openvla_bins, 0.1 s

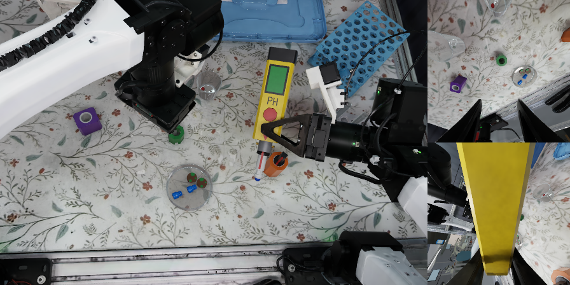R 91 -23 578, -95 -18 25, 26 -7 96, 35. L -92 -42 592, -8 39 92, 81 56 -16, 56. Camera 694, 11 -34 -93

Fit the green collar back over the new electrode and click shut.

128 128 128 128 128 128 0 131 127 136 130 128 128 153
